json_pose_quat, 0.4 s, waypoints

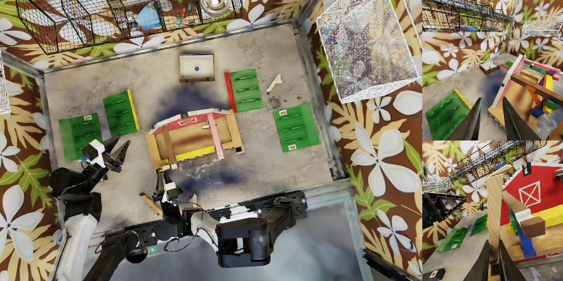R 233 108 140, 100 5 -3, 4 -92 -38, 13. L 360 193 208, 66 -74 -17, -74 -67 7, 34. Camera 248 -70 867, 8 -2 -100, -21 -98 0
{"right": {"position": [0.233, 0.108, 0.140], "rotation": [0.154, -0.707, 0.122, -0.679], "gripper": 0.013}, "left": {"position": [0.360, 0.193, 0.208], "rotation": [0.283, 0.709, -0.289, 0.578], "gripper": 0.034}}

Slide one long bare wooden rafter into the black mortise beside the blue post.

{"right": {"position": [0.232, 0.115, 0.126], "rotation": [0.181, -0.699, 0.142, -0.677], "gripper": 0.000}, "left": {"position": [0.360, 0.194, 0.208], "rotation": [0.282, 0.709, -0.289, 0.578]}}
